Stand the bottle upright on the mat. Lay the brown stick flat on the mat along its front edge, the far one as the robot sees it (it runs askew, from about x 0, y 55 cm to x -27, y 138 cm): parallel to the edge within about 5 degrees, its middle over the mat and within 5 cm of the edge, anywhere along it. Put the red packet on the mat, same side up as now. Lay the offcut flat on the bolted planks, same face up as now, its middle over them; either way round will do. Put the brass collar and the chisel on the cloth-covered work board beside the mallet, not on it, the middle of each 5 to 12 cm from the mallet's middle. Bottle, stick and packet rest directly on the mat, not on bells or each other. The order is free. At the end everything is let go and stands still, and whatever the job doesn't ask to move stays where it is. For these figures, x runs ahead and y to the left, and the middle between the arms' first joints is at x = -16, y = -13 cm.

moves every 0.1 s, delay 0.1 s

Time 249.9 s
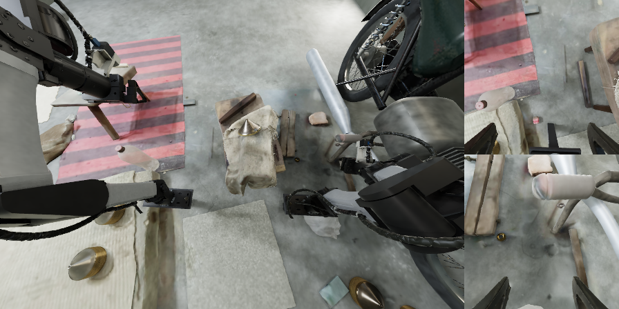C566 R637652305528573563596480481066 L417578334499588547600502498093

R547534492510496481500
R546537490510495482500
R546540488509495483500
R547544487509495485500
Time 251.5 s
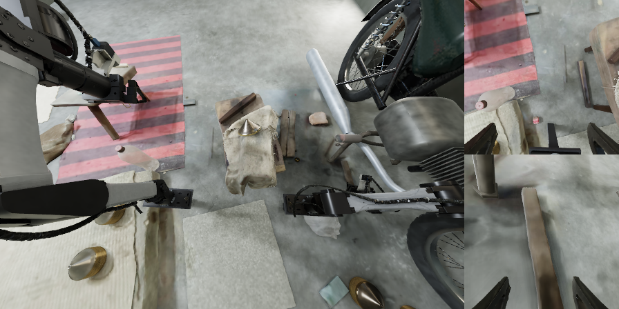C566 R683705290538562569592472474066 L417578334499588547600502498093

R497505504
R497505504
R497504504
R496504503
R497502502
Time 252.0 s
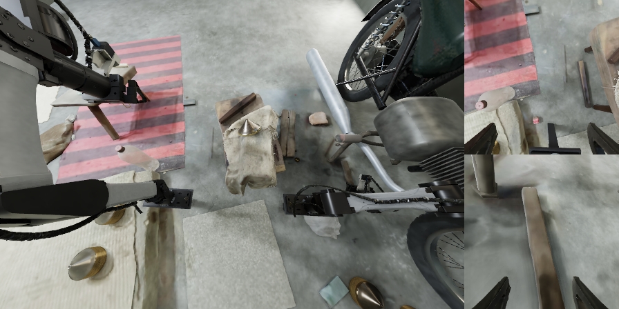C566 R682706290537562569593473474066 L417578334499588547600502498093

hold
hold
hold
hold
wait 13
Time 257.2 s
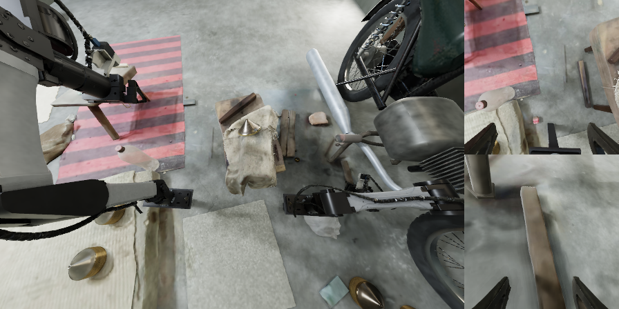C566 R684709293536562570593476473066 L417578334499588547600502498093

R510507500498503500500
R511506499498503499500
R512506500498503499500
R511507500498504499500
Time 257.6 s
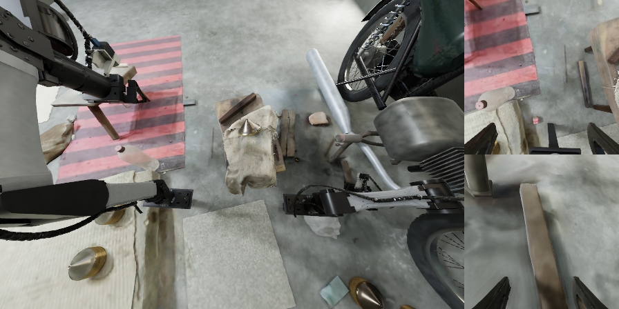C566 R685711293536562569593476473066 L417578334499588547600502498093

R510507500498503499500
R510507500498503499500
R512507500498504499500
R511506499498504499500
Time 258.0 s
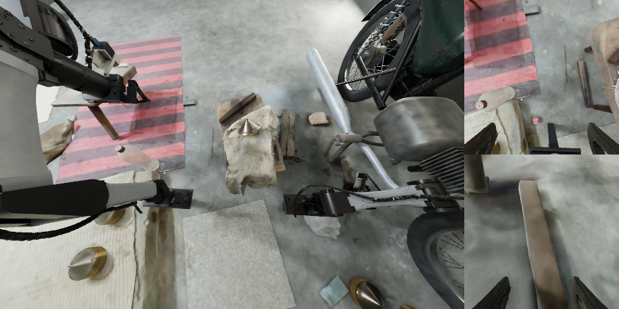C566 R686714295537563569593476473066 L417578334499588547600502498093

R511506500498503498500
R511506500499503498500
R511505500499503498500
R509504501499502498500
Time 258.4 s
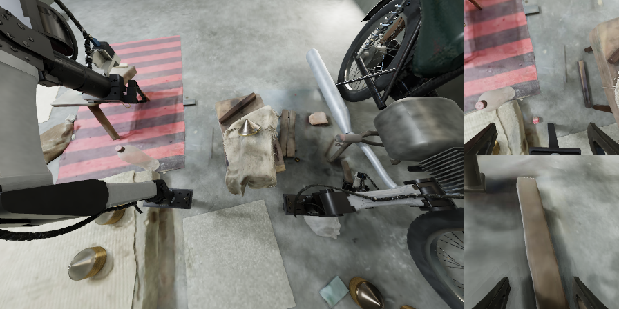C566 R686716296537563569593475472066 L417578334499588547600502498093

R507504503500500498500
R507504504
R507502503500500498491
R506500501500500498491
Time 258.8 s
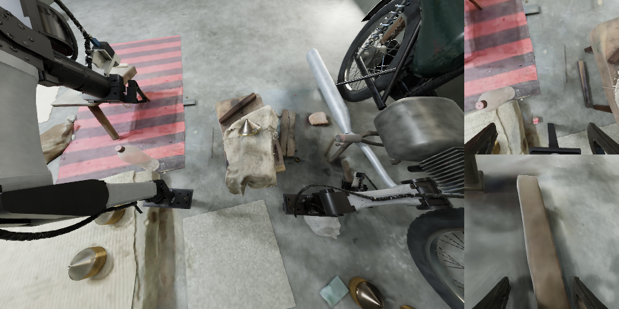C566 R686717297536563569593475473061 L417578334499588547600502498093

R507498500
R507499500
R507499499
R506499499
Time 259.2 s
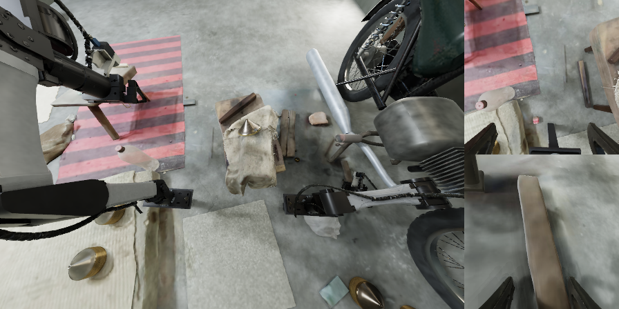C566 R687717297537562569593475473057 L417578334499588547600502498093

R505499499500500499492
R502500499500500500492
R502500499500500500495
hold
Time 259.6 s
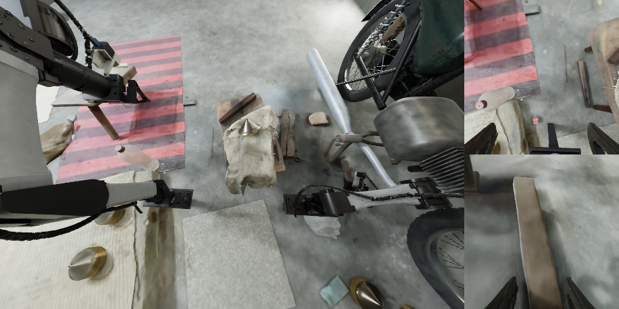C566 R688717297538562569593473473050 L417578334499588547600502498093

hold
hold
R499501499500500501460
R499501500500500501460
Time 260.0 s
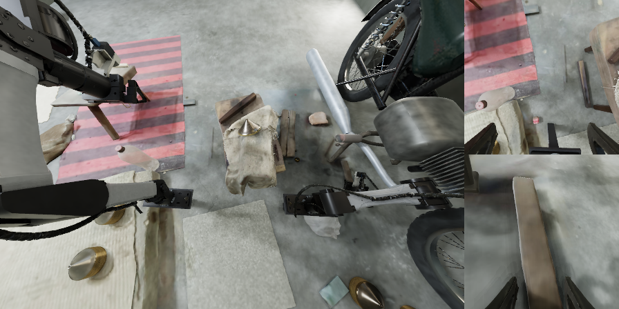C566 R689717297538562569593473474037 L417578334499588547600502498093

R498501500500500501463
R498501500500500501463
R498501500500500501463
R498501500
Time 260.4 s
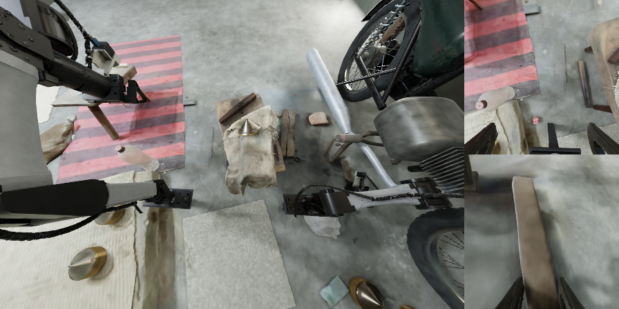C566 R689717297537562569593473474037 L417578334499588547600502498093

R498501500
R498501500
R498501500
R498501500
R498501500
hold
R498501500
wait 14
R500481501502495493490
R502461502505490485490
R487459496505487483490
R482459488505486480490
R485453487504488479490
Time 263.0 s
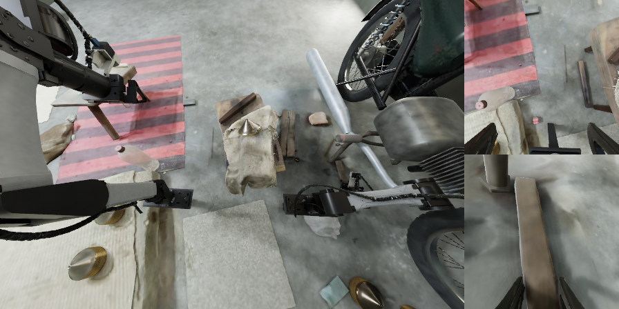C566 R675716295530562573595478480035 L417578334499588547600502498093

R485449491503488480465
R492444508500493481466
R503443520497499480466
R501451538497502480490
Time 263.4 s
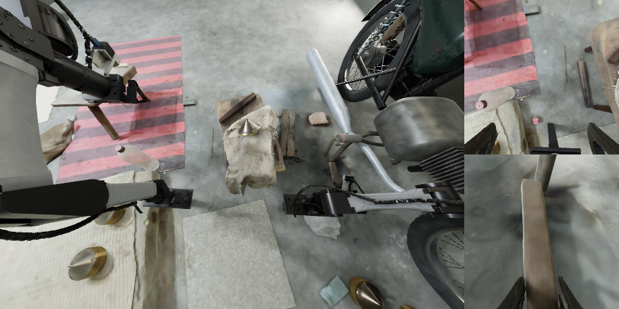C566 R659707293526562574596479484035 L417578334499588547600502498093

R496461552497503481490
R491467561499505483490
R491467564502508485490
R491469566504511486490
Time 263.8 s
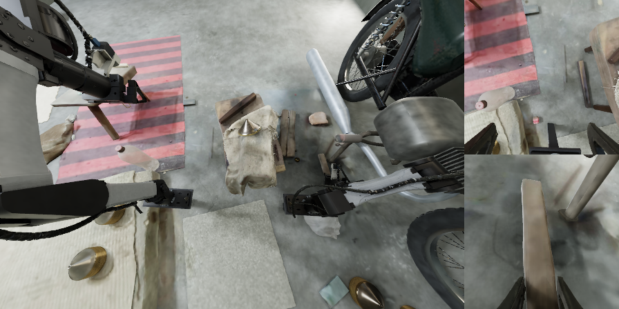C566 R642703310522568570597478491035 L417578334499588547600502498093

R490470568507513488490
R486476567506515492490
R484479566504517495490
R489476569505519494490
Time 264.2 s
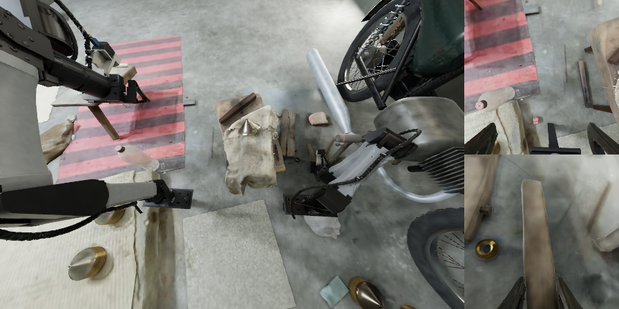C566 R625703328521573565598480492035 L417578334499588547600502498093

R496470576508520492490
R502464585511522489490
R502461590513523488490
R494464589513523489490
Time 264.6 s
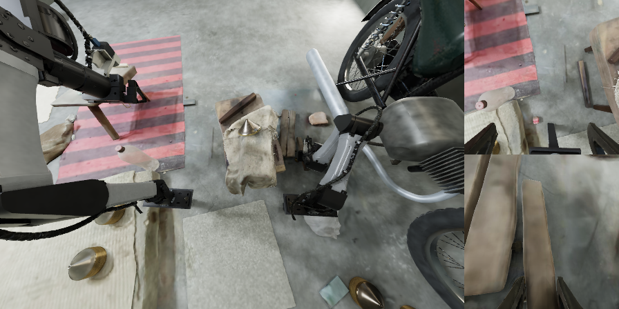C566 R614703348528574561596477484035 L417578334499588547600502498093

R488466585512523489490
R481468586515519490490
R477470587517516491490
R487485568517513493490
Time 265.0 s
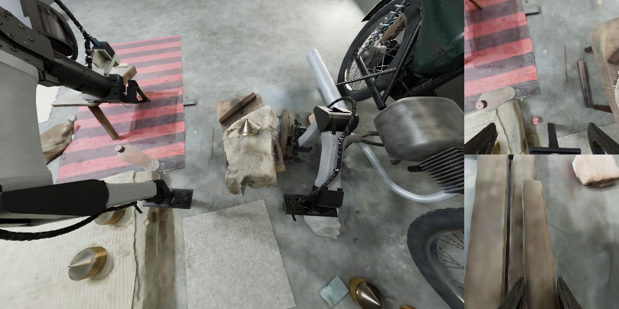C566 R603700375538568562592474472034 L417578334499588547600502498093

R496501546515510494490
R506507523511509494490
R512502516510508494490
R510488522512505495490
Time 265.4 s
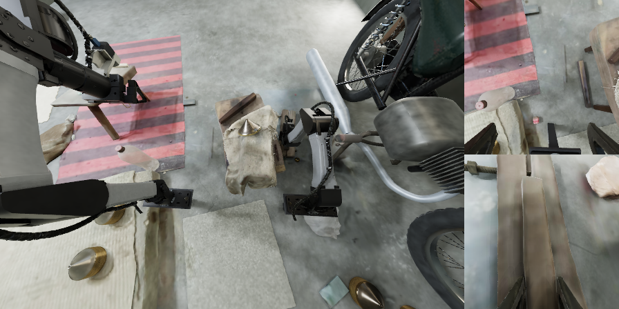C566 R599708381541566563591474468034 L417578334499588547600502498093

R506486523511501496490
R504495515507500497490
R502503507503499497490
R502503506502499498490
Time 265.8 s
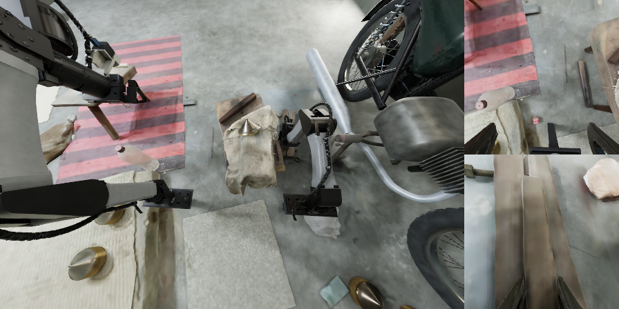C566 R599708383542564564590473467034 L417578334499588547600502498093

R503503506502500497490
R503502506502500497490
R503502506502500497490
R502502505502500498490
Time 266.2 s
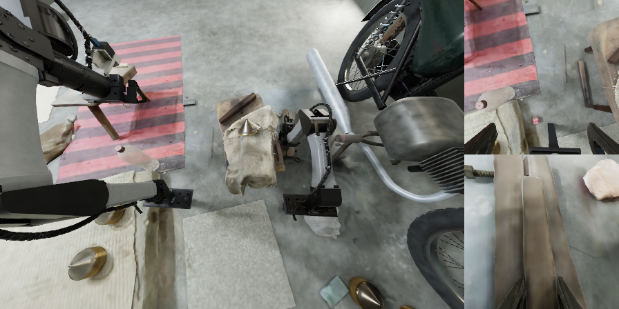C566 R599708383543564564590473467034 L417578334499588547600502498093

R502502505502500498490
R502503505502500498490
R503502505502500498490
R502502505502500498526
R502502505502500498526
R503502505502500498523
R504496509504500497500
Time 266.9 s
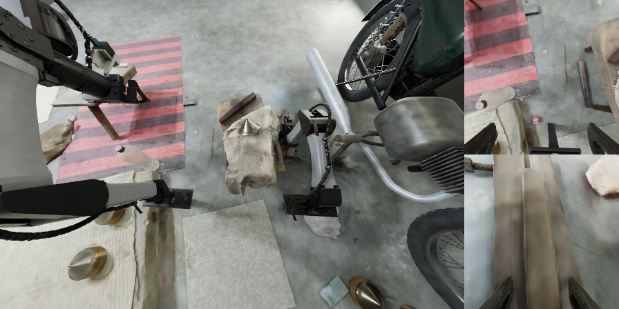C566 R599709382542565563591473467058 L417578334499588547600502498093

R503496507503500497500
R503496506503500497500
R501492503502500498500
R500488500502500498500
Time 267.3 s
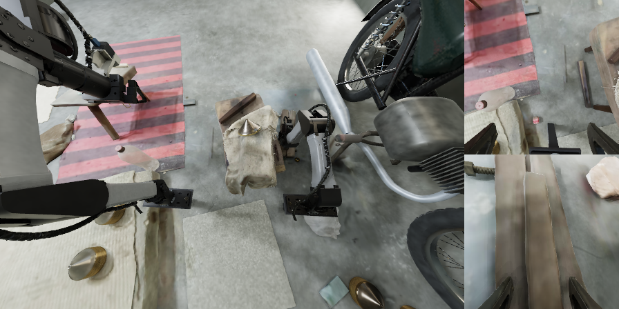C566 R599709383542564564591474467058 L417578334499588547600502498093

R498481495
R496473491
R498465491502498499500
R498457497505496501500
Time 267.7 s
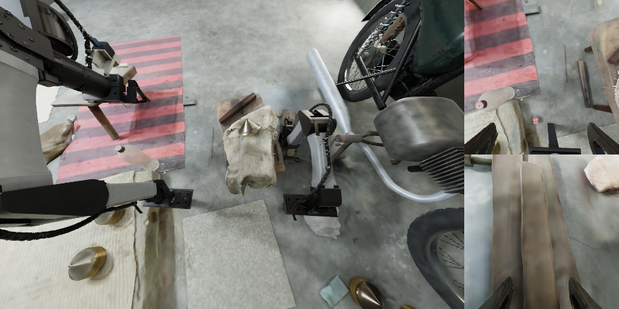C566 R599709376542568561591472469059 L417578334499588547600502498093

R504453506508491503500
R509450515511488505500
R515453520513484506500
R516455520513482507500
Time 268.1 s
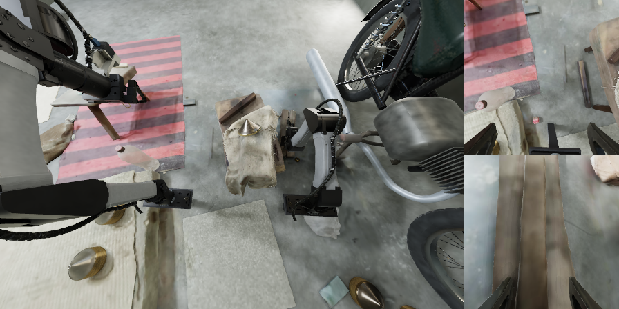C566 R600705369531573561595478478059 L417578334499588547600502498093

R512457505509477508500
R509457490505474508500
R507459467501470507500
R506463452499468506500
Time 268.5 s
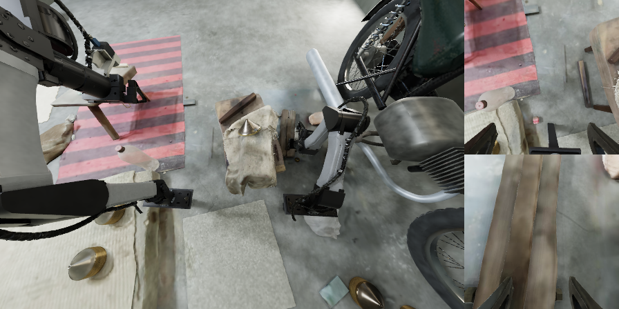C566 R605700359510578561599490496059 L417578334499588547600502498093

R502481441496467505500
R499498437495467503500
R501513449495471504500
R505521458494475505500
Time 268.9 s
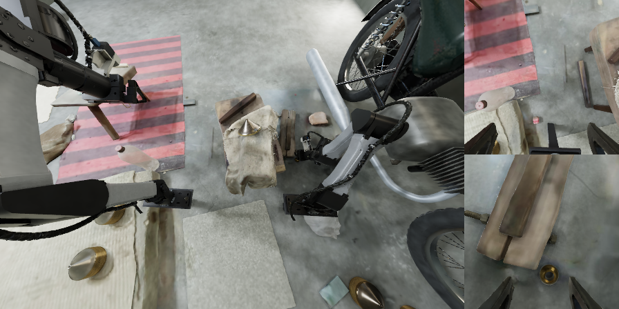C566 R607700335489585551598501520059 L417578334499588547600502498093

R509527485498483502500
R510529506501488500500
R509521515503493497500
R509513517504497495500
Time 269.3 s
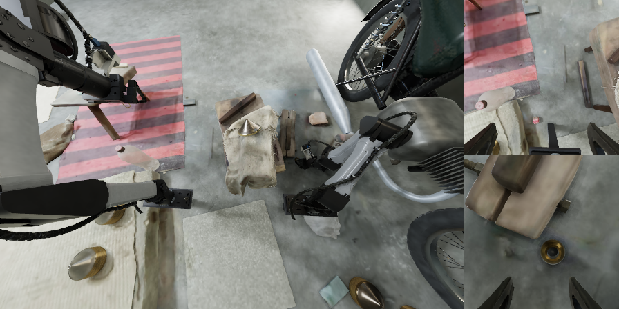C566 R610712330480587544595506530059 L417578334499588547600502498093

R507502513504498495500
R506497512504498495500
R508494513504499495500
R509494513505499495500
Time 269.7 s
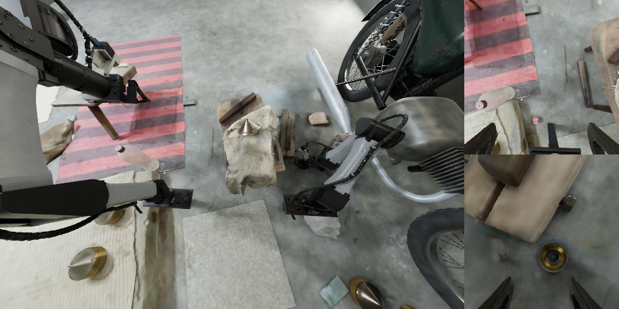C566 R610714330480588544595507531059 L417578334499588547600502498093

R509494513505499495500
R508494513505499495500
R507494511504499496500
R506495509503499497500
R505496506502499498500
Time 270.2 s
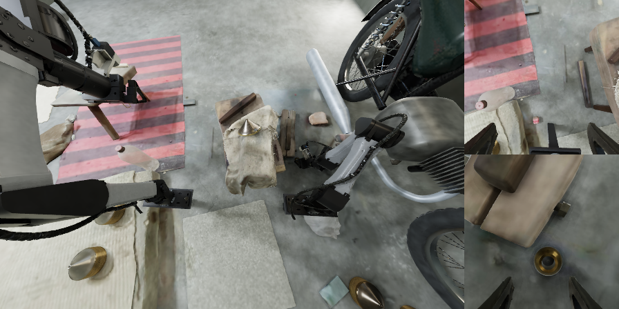C566 R611714332482587546595504531059 L417578334499588547600502498093

R504496504
R502496503
R502497502
R502497502
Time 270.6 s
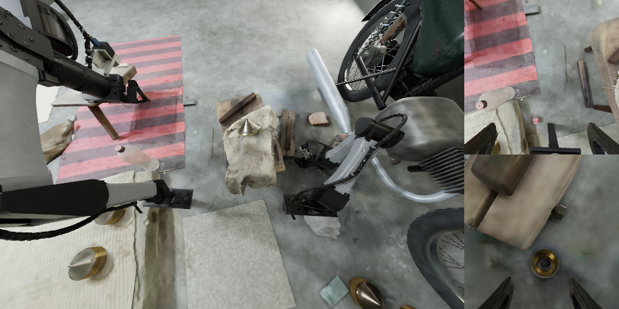C566 R611713332482587546595502532059 L417578334499588547600502498093

R501497502
R501497502
hold
hold
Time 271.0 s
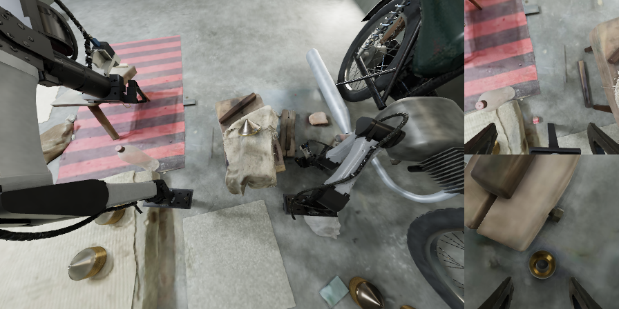C566 R612712333483586547595501532059 L417578334499588547600502498093

R499501498
R499501498
R499501498
R499501498
R499501498
R499501498
R499501498
R499501499
R500503500499501500500
R501505503
R501506504
R501508505500502500500
R499511504
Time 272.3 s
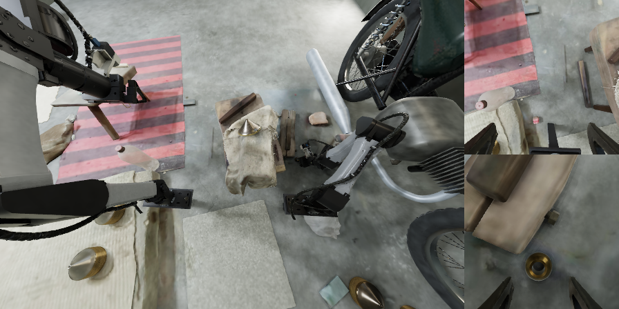C566 R613712335484586548595500532059 L417578334499588547600502498093

R497512501
R497514501
R497515501
R497514501
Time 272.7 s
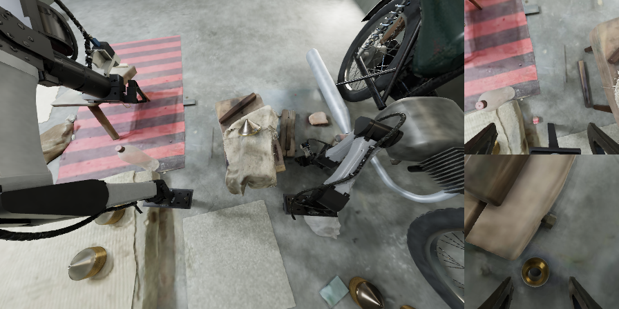C566 R613714336484586548595500531059 L417578334499588547600502498093

R497514501500502500500
R497514501
R497513501
R497513501499501500500
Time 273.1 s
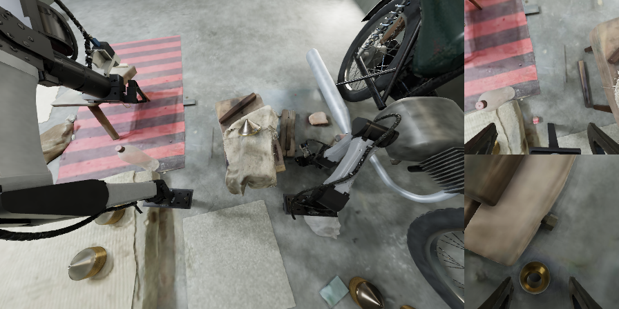C566 R613716337484586548595500531059 L417578334499588547600502498093

R495513500499500501500
R494514499499499501500
R494513496
R494511496
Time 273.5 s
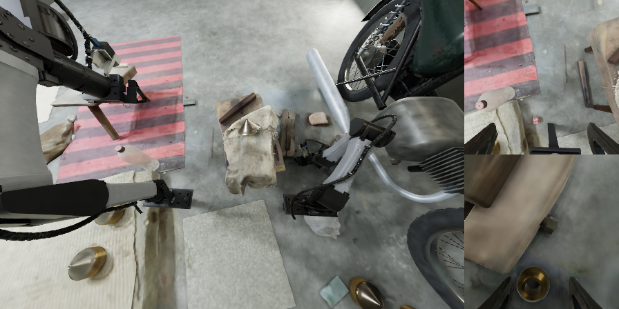C566 R613718337484586548595500531059 L417578334499588547600502498093

R495509497
R495508498
R495508497
R495508497499500501492
R496507497499500501492
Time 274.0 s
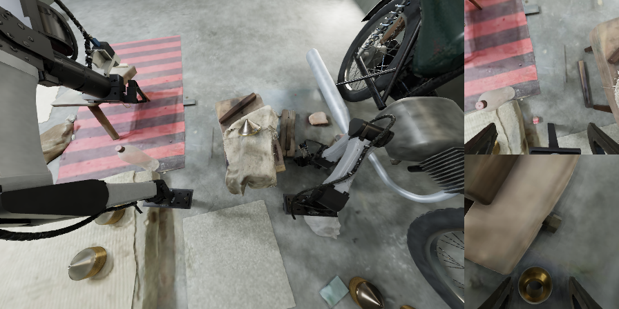C566 R612719337483587547595501532056 L417578334499588547600502498093

R498503500500500500495
hold
hold
hold
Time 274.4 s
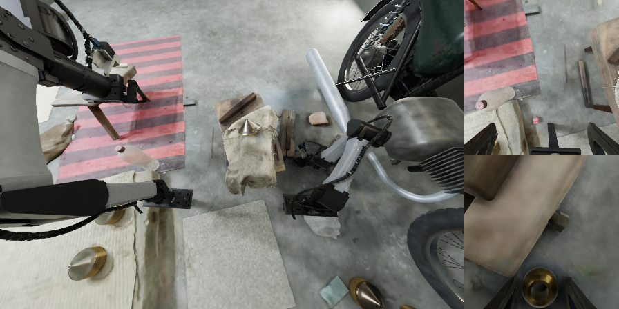C566 R611720337483587547595501532052 L417578334499588547600502498093

R501501499500501500460
R501501499500500500460
R501500499500500500466
R501500499500500500466
